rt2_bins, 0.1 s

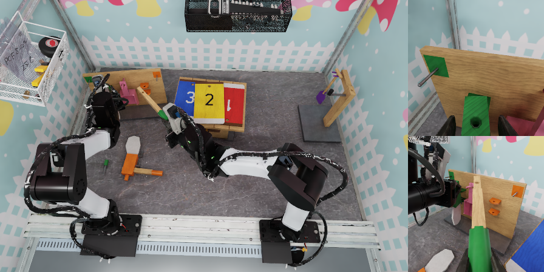R 307 125 228, 71 69 -11, 70 -72 0, 18. L 445 368 184, 90 36 -24, 37 -93 0, 41. Camera -139 -19 922, 48 2 -87, 4 -100 0

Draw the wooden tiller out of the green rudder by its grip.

0 131 131 128 128 123 127 255 125 127 129 128 128 128 143
